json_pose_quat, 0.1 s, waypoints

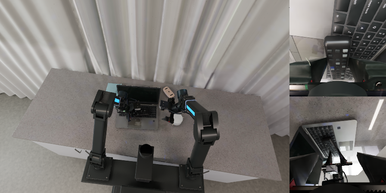R 344 -94 159, 5 56 -83, -100 10 0, 84. L 381 113 29, 10 -50 -86, 98 20 0, 44. Camera -129 14 1128, 52 3 -86, 9 -100 2
{"right": {"position": [0.344, -0.094, 0.159], "rotation": [0.217, -0.642, 0.707, 0.200], "gripper": 0.084}, "left": {"position": [0.381, 0.113, 0.029], "rotation": [0.204, 0.611, 0.746, -0.169], "gripper": 0.044}}

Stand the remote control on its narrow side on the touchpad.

{"right": {"position": [0.343, -0.060, 0.155], "rotation": [0.172, -0.605, 0.727, 0.276], "gripper": 0.070}, "left": {"position": [0.379, 0.115, 0.058], "rotation": [0.237, 0.635, 0.721, -0.142], "gripper": 0.000}}
